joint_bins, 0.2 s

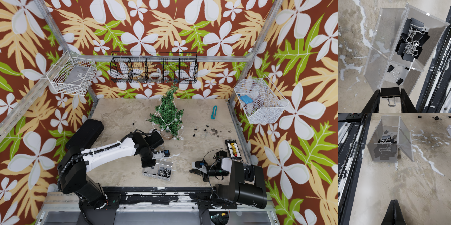R joints -14 78 17 -38 -61 -101, 143 -185 38, 12 87 -48, 99 -14 0, 0. L joints -53 94 69 -58 4 27, 175 44 96, 0 -14 -99, -99 -12 1, 25. Camera -116 -51 891, 64 0 -77, 0 -100 0

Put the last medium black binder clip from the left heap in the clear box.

128 128 128 128 128 128 0 118 136 136 129 130 134 33
